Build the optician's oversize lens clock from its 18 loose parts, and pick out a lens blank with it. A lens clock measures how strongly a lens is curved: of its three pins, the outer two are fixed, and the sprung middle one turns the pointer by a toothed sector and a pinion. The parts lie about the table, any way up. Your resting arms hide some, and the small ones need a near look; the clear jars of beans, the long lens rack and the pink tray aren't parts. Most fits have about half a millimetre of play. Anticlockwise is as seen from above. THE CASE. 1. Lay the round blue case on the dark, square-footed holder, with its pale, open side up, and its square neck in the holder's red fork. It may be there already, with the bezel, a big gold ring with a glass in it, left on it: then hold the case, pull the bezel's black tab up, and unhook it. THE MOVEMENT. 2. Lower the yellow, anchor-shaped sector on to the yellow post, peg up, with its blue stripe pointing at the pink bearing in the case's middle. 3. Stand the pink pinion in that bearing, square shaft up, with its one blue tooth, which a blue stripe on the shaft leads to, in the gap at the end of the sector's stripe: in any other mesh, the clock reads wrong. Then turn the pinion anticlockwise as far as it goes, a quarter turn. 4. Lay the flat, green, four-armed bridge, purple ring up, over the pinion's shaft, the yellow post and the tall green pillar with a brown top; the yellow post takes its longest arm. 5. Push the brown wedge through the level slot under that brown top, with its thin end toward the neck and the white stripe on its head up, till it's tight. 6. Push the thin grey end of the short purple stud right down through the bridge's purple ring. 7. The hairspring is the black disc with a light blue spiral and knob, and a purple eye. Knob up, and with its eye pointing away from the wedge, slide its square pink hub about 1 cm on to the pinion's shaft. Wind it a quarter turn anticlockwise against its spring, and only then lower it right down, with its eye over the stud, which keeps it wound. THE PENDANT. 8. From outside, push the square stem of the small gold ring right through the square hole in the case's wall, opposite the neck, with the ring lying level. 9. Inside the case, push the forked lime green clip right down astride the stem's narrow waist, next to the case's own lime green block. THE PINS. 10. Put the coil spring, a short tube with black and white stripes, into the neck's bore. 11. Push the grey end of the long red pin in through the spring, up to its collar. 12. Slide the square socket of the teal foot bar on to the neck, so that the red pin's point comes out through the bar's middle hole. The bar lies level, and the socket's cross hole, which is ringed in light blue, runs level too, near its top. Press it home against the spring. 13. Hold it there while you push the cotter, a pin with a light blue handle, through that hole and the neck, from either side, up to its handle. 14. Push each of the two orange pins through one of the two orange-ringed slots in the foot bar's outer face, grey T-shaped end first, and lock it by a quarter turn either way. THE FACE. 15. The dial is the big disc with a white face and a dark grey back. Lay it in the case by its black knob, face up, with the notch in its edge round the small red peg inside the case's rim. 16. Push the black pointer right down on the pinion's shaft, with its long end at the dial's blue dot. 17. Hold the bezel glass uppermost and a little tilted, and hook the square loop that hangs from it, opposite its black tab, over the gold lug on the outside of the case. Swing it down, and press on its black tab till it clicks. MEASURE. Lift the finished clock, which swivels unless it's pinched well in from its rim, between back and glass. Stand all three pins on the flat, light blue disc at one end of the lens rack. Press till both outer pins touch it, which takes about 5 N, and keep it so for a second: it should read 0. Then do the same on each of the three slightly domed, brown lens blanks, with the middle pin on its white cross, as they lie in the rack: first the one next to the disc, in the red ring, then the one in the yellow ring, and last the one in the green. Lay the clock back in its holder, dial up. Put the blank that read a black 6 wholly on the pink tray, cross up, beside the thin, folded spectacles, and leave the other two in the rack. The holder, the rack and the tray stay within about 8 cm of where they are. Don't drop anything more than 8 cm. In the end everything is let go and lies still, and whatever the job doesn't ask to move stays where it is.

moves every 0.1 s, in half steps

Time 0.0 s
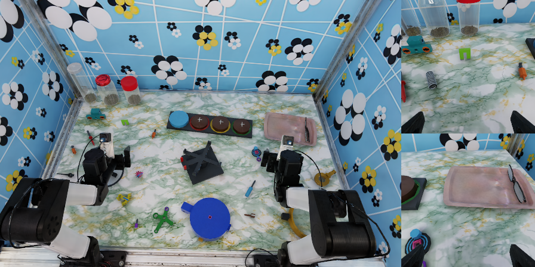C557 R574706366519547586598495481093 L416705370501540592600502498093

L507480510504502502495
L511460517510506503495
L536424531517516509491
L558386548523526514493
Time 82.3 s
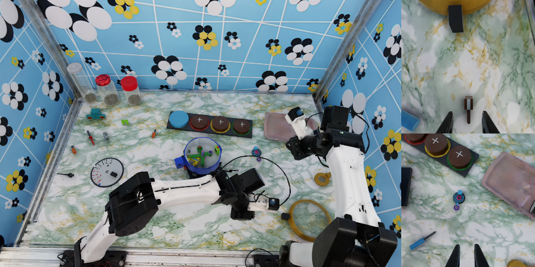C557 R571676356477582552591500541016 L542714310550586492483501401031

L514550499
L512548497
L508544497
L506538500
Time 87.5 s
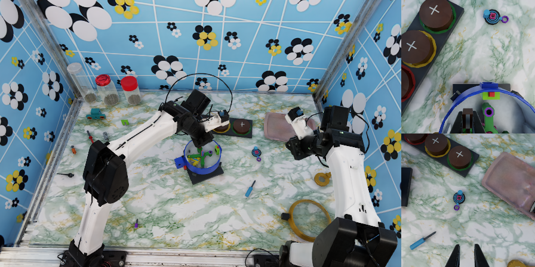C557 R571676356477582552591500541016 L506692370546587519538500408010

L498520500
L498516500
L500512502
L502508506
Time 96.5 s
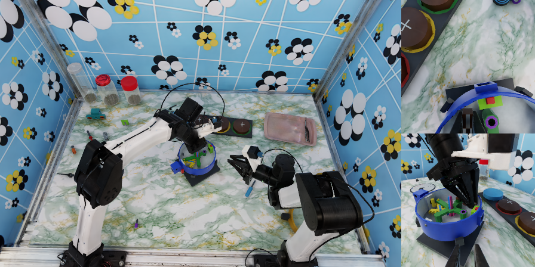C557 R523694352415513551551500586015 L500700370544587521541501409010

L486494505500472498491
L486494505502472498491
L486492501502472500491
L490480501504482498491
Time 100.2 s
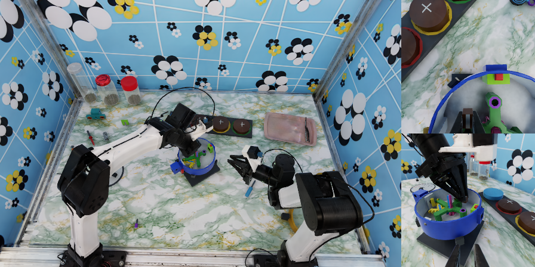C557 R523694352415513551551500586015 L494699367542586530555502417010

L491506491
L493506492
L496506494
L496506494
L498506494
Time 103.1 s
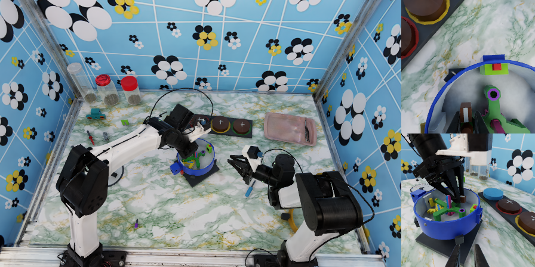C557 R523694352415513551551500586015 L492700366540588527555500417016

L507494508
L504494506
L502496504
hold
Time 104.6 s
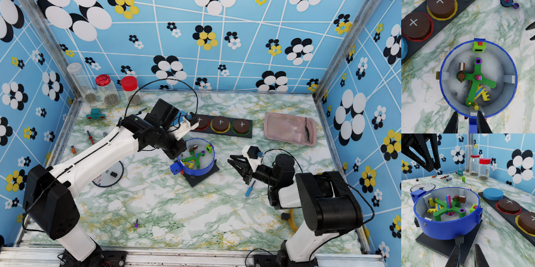C557 R523694352415513551551500586015 L481682353540587529566495425020

L395532356450430508500
L395556358449428514500
L393566360449426518500
L392572366454426522505
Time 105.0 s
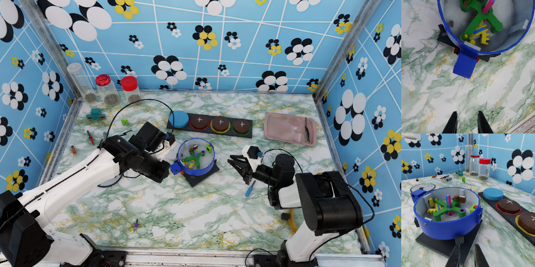C557 R523694352415513551551500586015 L468688334531593520584483449022

L388574370458426525505
L388574376460430529500
L389574382462434533500
L404572401468446532500
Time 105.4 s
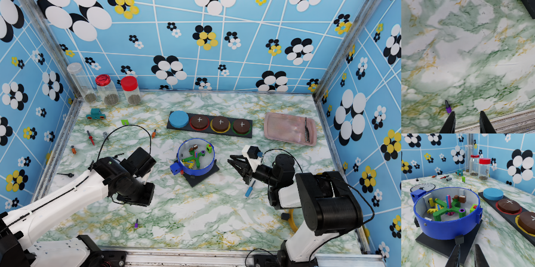C557 R523694352415513551551500586015 L452701314514599506598487485026

L420570418472458532500
L444558446482472525500
L462548469489482519500
L475528484497490512500
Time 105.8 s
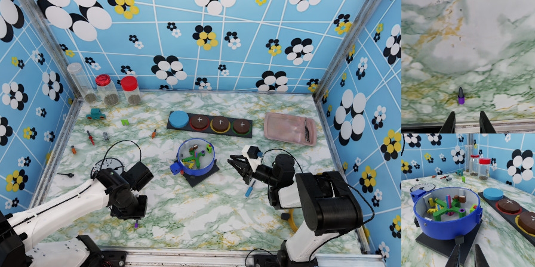C557 R523694352415513551551500586015 L445710306505600498600495500026

L481516491499494510500
L485508493499498510500
L483504493499498510500
L483504491499500510500
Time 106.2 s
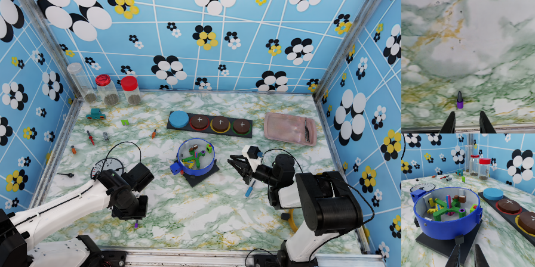C557 R523694352415513551551500586015 L445711306505600499600495501026

L481504491497498510500
L483504489497500508500
L485504489497500508500
L487504489496500506500
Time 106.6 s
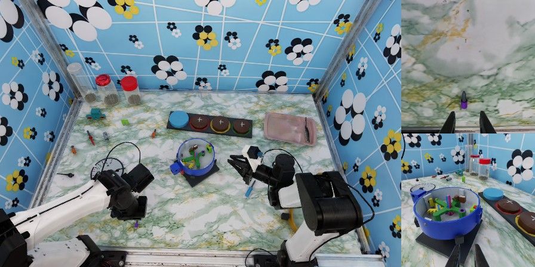C557 R523694352415513551551500586015 L444711306502600499600498501026

L491502493
L496500496
hold
hold
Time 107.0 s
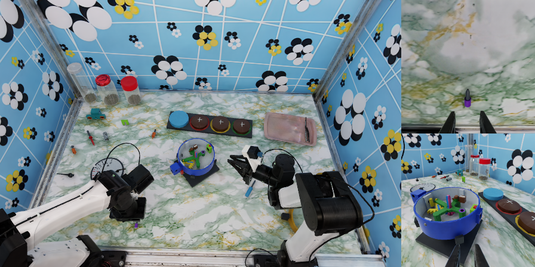C557 R523694352415513551551500586015 L443712305500600498600500501026

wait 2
L502514502
L502526502
L502530502
L506528506504502498500
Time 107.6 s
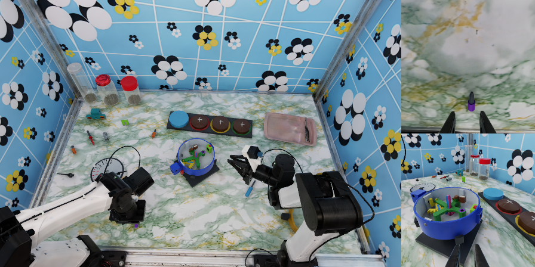C557 R523694352415513551551500586015 L442715304499600496600501501026

L511524511508502495500
L511522511508502495500
L511520511506502496500
L511518511506500496500
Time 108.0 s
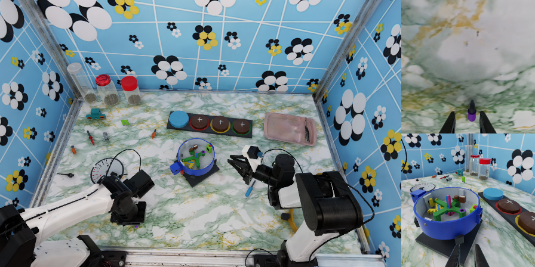C557 R523694352415513551551500586015 L442718303499600497600501501026

L511518511506500496500
L511520509506500496500
L511514509
L511508509
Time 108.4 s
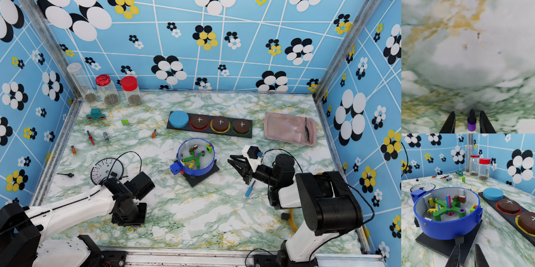C557 R523694352415513551551500586015 L442721303499600497600501501026

L509502511
L509502509
L507502508
L504502506
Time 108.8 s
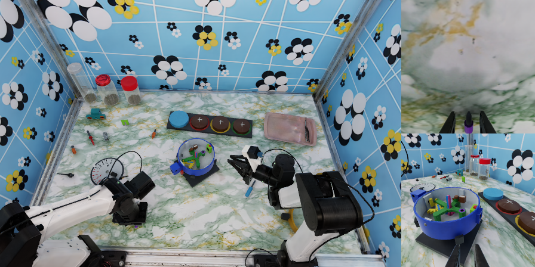C557 R523694352415513551551500586015 L443721304501600499600499501026

L504502504
hold
hold
L500500500500500500474
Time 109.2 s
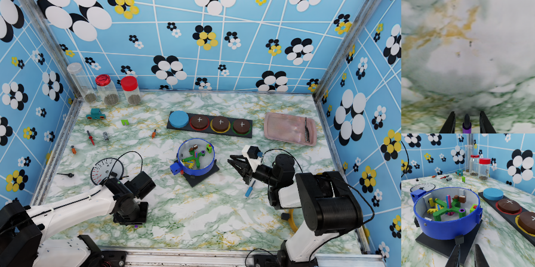C557 R523694352415513551551500586015 L443721305501600500600499501018

L500498500498500500474
L500498500498500500489
L500498500
hold
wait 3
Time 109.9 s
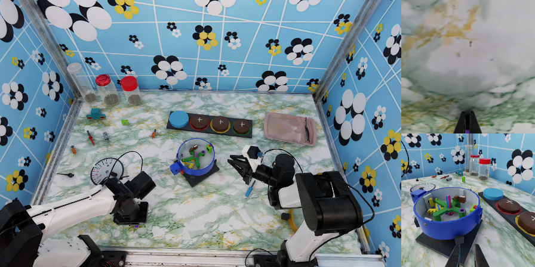C557 R523694352415513551551500586015 L443721305501600499600499501005

hold
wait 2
R488484495501500490500 L500478498
R477466488505502482500 L502456498
R456432475509502463500 L519436509499492490496
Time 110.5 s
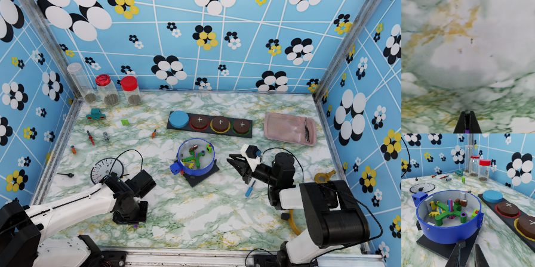C557 R521689351416514552551494586015 L443718305500600499600500501005

R441420468508506449500 L536426519499484482496
R433424461503510436506 L567426537494466468496
R439444461496516424506 L592428551487452457496
R449470464488524417506 L609428566480444447496
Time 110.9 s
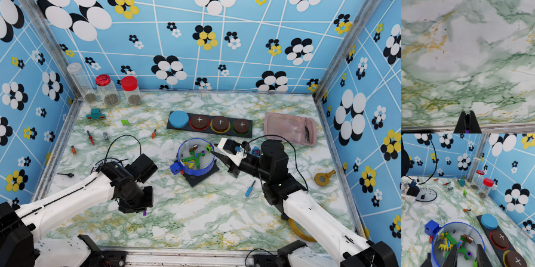C557 R505662344419523554546469583021 L453706313515599499598485515005

R461482467487528413500 L618424573478440442496
R474496476490528419500 L618416579475442438496
R483502487494526424500 L619406585473444436496
R497534510494522442500 L613398592471448432496
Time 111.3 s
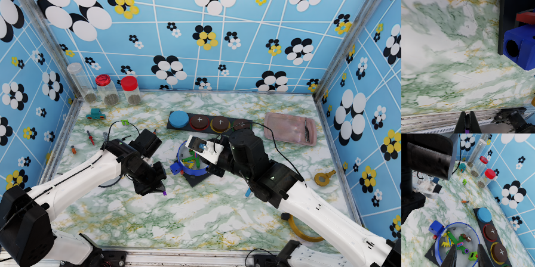C557 R495652339433545559540454580023 L469695326541591495582465545005

R502550522495518458500 L610392596471450432496
R511548519496512472500 L597386593469456432496
R507528514497508484500 L589382591469462432496
R500506506500504494500 L572390581469470438496
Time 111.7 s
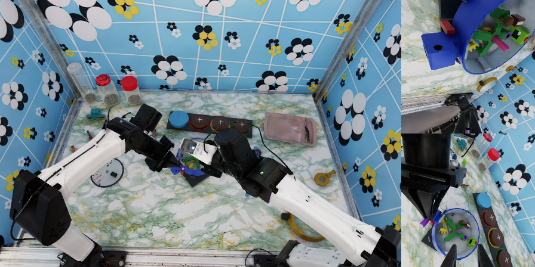C557 R496659341445556562538451579023 L482680341566575497557453567005

R496498504 L559398570472476444496
R494496504 L546418551479486455496
R494496502 L535432537483490463496
R494496502 L524454522490496473496
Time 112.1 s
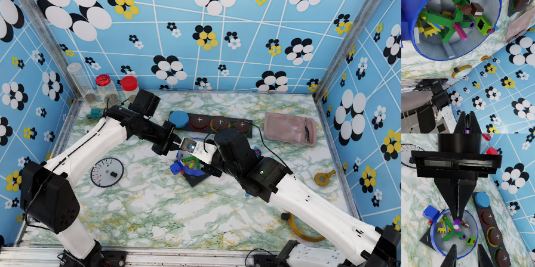C557 R496658342445556562538450578023 L487671349579562496542452577005

R494500500 L517468513494498480496
L513476509499500486496
L513478509503500488496
L511478511503502488496
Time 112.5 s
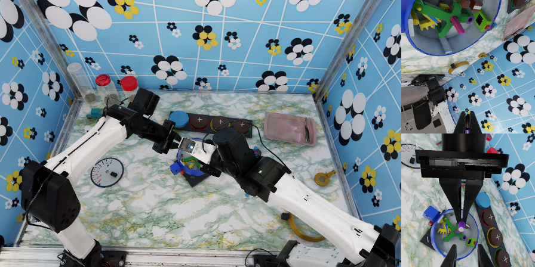C557 R495659342445556562538450578023 L488669349580559495539453579005

L511480511505502488496
L509482509505502490496
L504488506504500494496
L502494504
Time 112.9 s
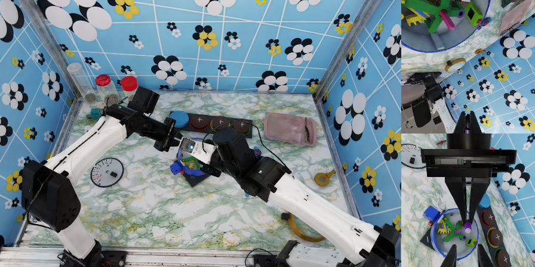C557 R495659342445556562538450578023 L489667350583556495538450578005

hold
hold
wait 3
R497506508
R491512517502498502500
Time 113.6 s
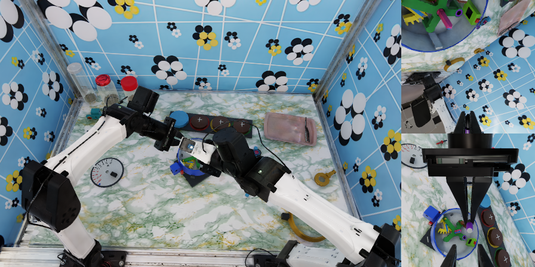C557 R495659342445556562538450578023 L489667350583555496537450578005

R486516521
R486514523
R487512519
R489512517
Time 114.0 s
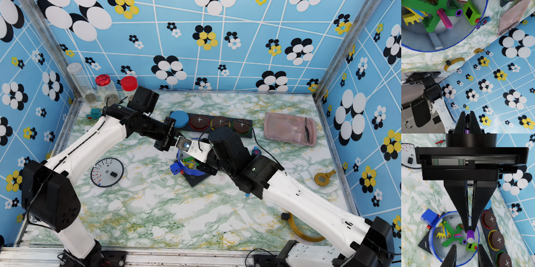C557 R493661344445556562538450578023 L489667350583555496537450578005

R491512517
R493510515
R493512515
R493512517
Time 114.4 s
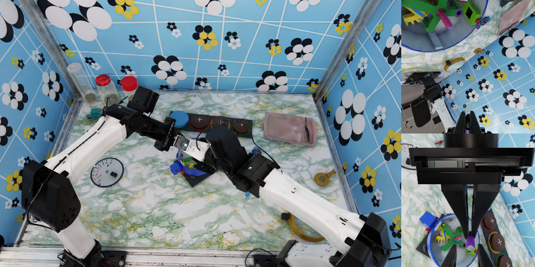C557 R492662345445556562538450578023 L489667350583555496537450578005

R495510514
R499508512
R501502508
R500502506
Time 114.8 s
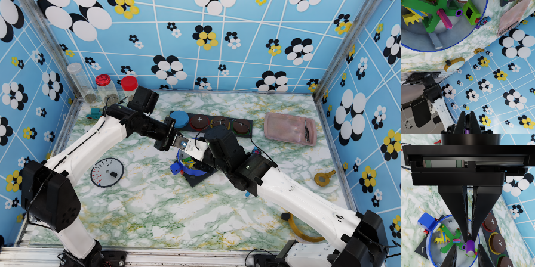C557 R491663346445556562538450578023 L489667350583555496537450578005

R500502506
R500502506
R502504504
R502506502
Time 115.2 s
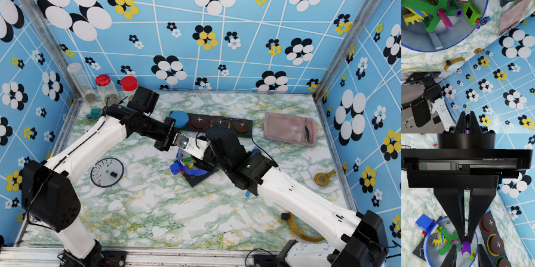C557 R491662347444554563538450578023 L489667350583555496537450578005

R500508500
R502510498
R502508498
R502506498
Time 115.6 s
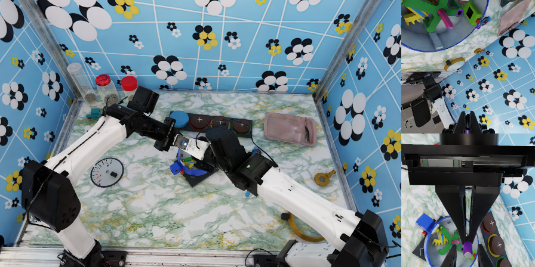C557 R491663347444555562537450578023 L489667350583555495537450578005

hold
R500500500498500500478
R500500500498500500478
R500502500498500500491
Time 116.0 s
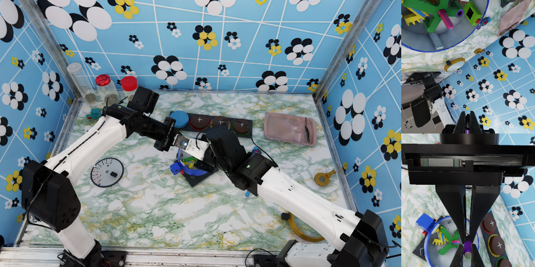C557 R491663347444555562537450578009 L489667350583556496537450578005

R500500500500500500492
R500500500500500500492
R502500500500500500492
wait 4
L500500500500500500514
L500500500500500500510
L500500500500500500508
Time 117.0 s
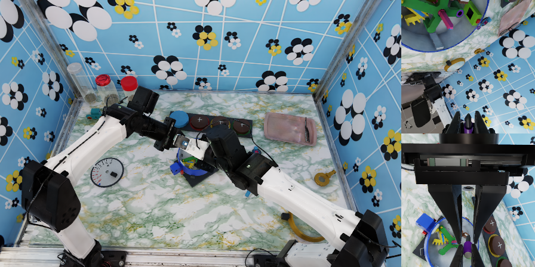C557 R491663347444555562537450578009 L489667350583556496537450578015

hold
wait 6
R503508508490508497492 L482488499
R507516515478516496492 L464474501
R514532529457532491492 L444464500514506497500
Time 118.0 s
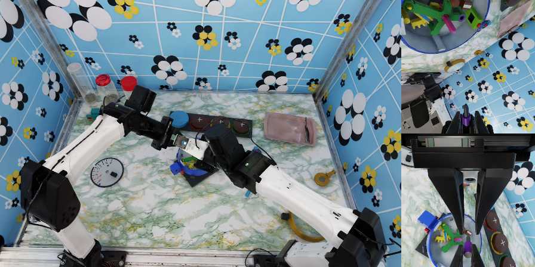C557 R491666348447560560538454580009 L486667352582557497537451579015

R521540541443546488492 L433454495528514494500
R529552544431558485492 L436460481554526492500
R539564537422562482492 L444464470575536490500
R544572529418564480492 L449474464594542491500
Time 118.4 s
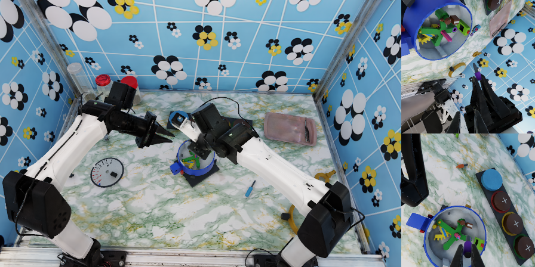C557 R492671358464579550556475579009 L474662351583556505541434563015

R548574520416564478492 L451484466602544492500
R545574507422558480492 L454490475608544494500
R542572497426552482492 L458492481612544497500
R537572481441540484492 L462494479616544501500
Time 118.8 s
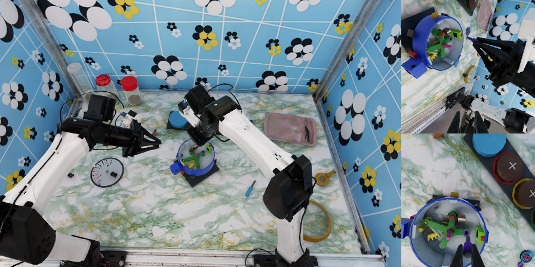C557 R496680365481593531573492568009 L466662347584552514548416525015

R528566476455528487492 L462494479619544505500
R520558470471518492492 L464494477619544509500
R508546477482510495492 L466496478619542513500
R505534484488506497492 L470502474620540517500
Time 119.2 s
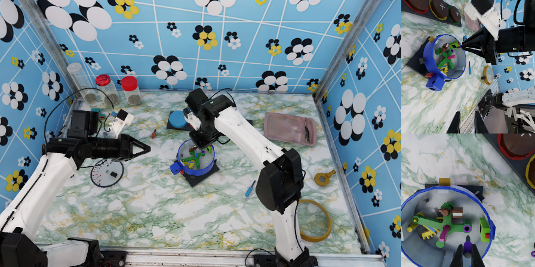C557 R500689363489598516580499561009 L457664342585546526553422467015

R501520492492504499492 L470506472620538521500
R498512496496504500492 L472508474620538525500
R500510496496504500492 L474508476618536527500
R500510494496504500492 L478508480608534528500
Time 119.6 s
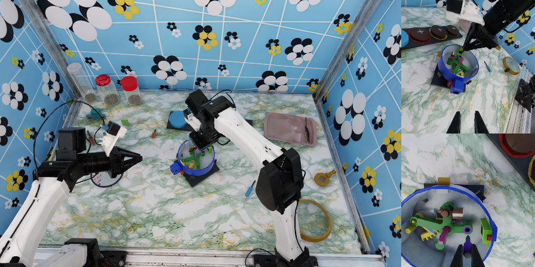C557 R500690363488598516580500560009 L451668337583541537554456428015

R502508494494504498492 L482508479598530527500
R502506494 L491502485580526522500
R502506496 L497502488563522517500
R500504496 L504496494543518511500
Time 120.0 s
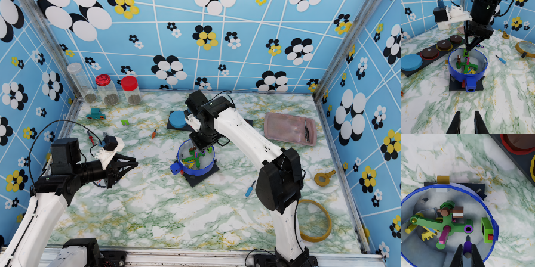C557 R500691362489598515581500559009 L448670335582537543550490414015

R500504498 L504496496528514504500
L506494496518510501500
L506496496512508499500
R498496502 L508496495510508497500
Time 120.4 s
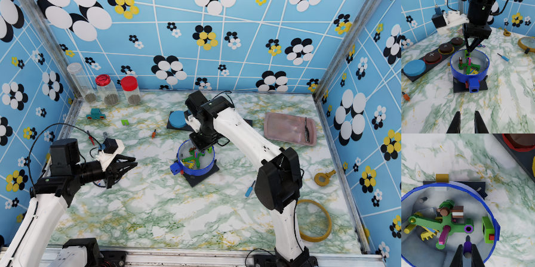C557 R500691362489599514581501559009 L448669335582536544549497413015

L508496495508508497500
L506498496506506498500
L504498496504504498500
L504498498
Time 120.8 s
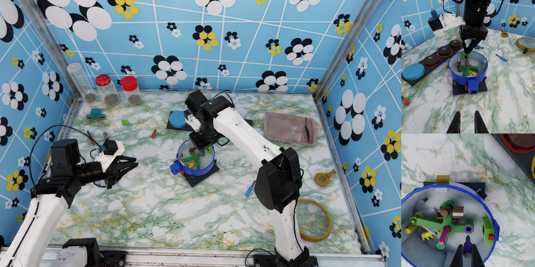C557 R500691362489598514581501559009 L449669335584534543546499411015

hold
hold
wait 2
R500506500
R500512500502500502492
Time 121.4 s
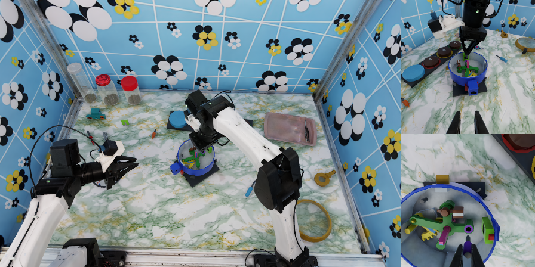C557 R500691363489598514581501559009 L449669335584533543546500411015

R502518500
R502518500
R500504502
R498494504506500504492
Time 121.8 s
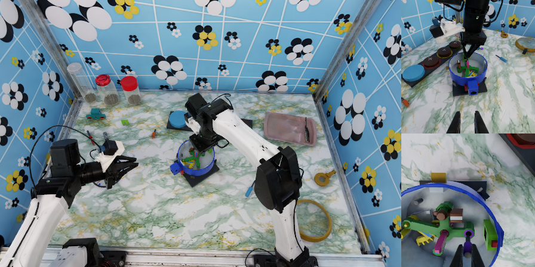C557 R500695362490599513581501559009 L449669335584533543546499411015

R498492502
R500492500
R500490500
R502490500
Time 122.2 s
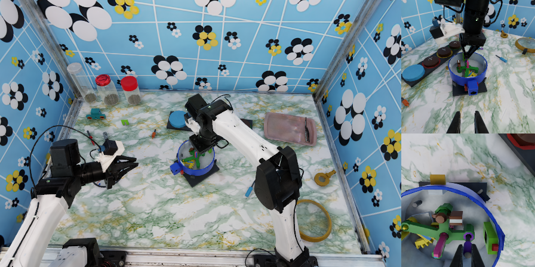C557 R500695362490599513581501559009 L449669335584533543546499411015

R502486500
R502484500
R500488500
R500494500
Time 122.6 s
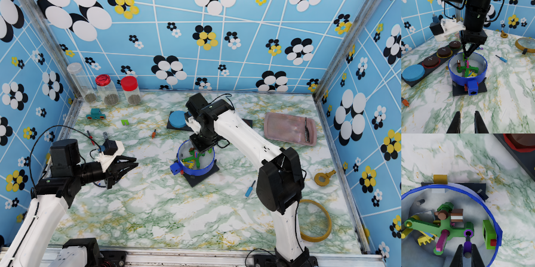C557 R500693362488598515581501559009 L449669335584533543546499411015

hold
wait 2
R500506500
R500510500
R500514500
